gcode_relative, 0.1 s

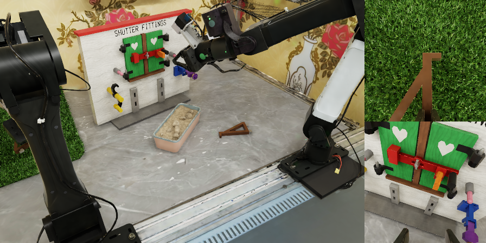R 369 -86 217, 85 33 -41, 43 -88 18, 36. L 405 373 66, 58 27 -77, 45 -89 2, 8. Camera -355 291 545, 73 -39 -56, -47 -88 0

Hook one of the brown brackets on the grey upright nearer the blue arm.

T1 G91 G1 X-3.4 Y-1.5 Z-1.5 A-0.8 B-0.9 C1.4 S37.0
T2 G91 G1 X-3.3 Y-7.6 Z4.0 A-0.6 B-0.1 C-2.1 S0.0
